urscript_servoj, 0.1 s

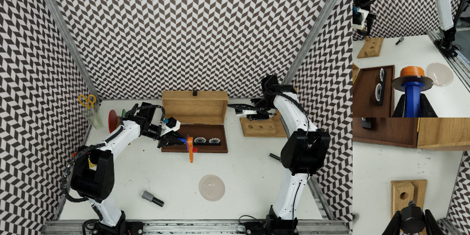R joints -3 117 113 -66 -10 -97, 469 -294 167, 31 16 -94, 94 9 33, 32. L joints -17 99 75 -42 69 67, 301 47 211, -16 -93 -33, -99 17 -1, 21. Camera -119 57 879, 63 1 -77, 0 -100 -2
servoj([-0.0527, 2.0445, 1.9640, -1.1561, -0.1730, -1.6942]) # right
rq_move(170) # right
servoj([-0.3022, 1.7324, 1.3058, -0.7358, 1.2047, 1.1680]) # left
rq_move(199) # left

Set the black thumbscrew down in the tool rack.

servoj([-0.0713, 2.3107, 2.3029, -1.4621, -0.0338, -1.5875]) # right
rq_move(255) # right
rq_move(255) # left
